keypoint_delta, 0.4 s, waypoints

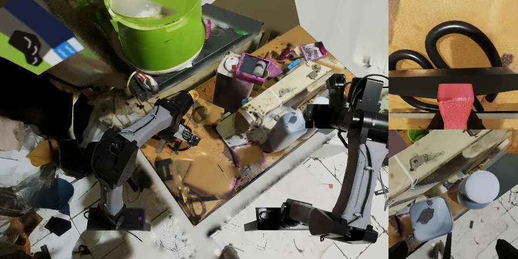R 385 741 352, 0 86 51, 100 0 -1, 92. L -82 1015 391, -4 100 6, -46 4 -89, 25. Camera 1054, 0 93 38, 100 -1 0

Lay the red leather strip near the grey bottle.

R500500500 L540451479507499532484499488
